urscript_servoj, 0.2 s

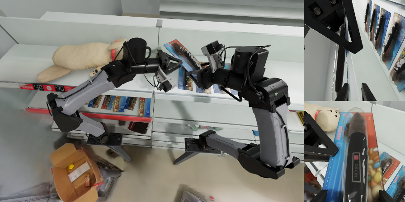R joints 28 57 98 -67 -13 -5, 192 -150 448, 66 61 -44, 67 -74 -2, 61. L joints -53 78 89 -18 21 99, 212 -80 457, 28 -95 -13, 9 16 -98, 19. Camera -195 4 842, 51 3 -86, 7 -100 1
servoj([0.4866, 0.9956, 1.7145, -1.1771, -0.2245, -0.0953]) # right
rq_move(85) # right
servoj([-0.9337, 1.3681, 1.5530, -0.3074, 0.3610, 1.7324]) # left
rq_move(204) # left

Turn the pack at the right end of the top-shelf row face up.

servoj([0.4868, 0.9929, 1.7080, -1.1593, -0.2624, -0.1018]) # right
rq_move(197) # right
servoj([-0.9305, 1.3584, 1.5533, -0.2867, 0.3981, 1.7339]) # left
rq_move(191) # left
